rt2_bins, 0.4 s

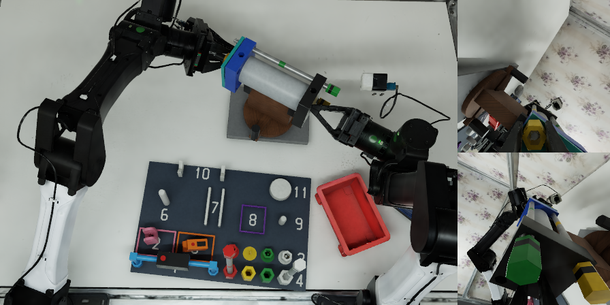R 370 -198 156, 49 87 2, 37 -19 -91, 9. L 506 -31 125, 0 -93 -37, 52 -31 79, 21. Camera -23 -23 990, 34 0 -94, 1 -100 1

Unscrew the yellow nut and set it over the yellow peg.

0 123 121 128 128 128 128 231 128 128 128 128 128 128 255
